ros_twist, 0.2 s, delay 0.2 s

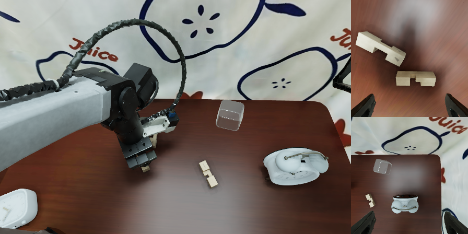R 280 -270 314, 49 1 -87, 2 -100 0, 93. L 258 130 65, 3 -1 -100, -87 -50 -2, 93. Camera 56 2 552, 52 7 -85, 8 -100 -4

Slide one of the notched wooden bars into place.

right_twist: {linear: {x: 0.000, y: 0.000, z: 0.000}, angular: {x: 0.00, y: 0.00, z: 0.00}}
right_gripper: {position: 0.093}
left_twist: {linear: {x: 0.000, y: 0.002, z: -0.018}, angular: {x: 0.01, y: 0.01, z: 0.02}}
left_gripper: {position: 0.093}
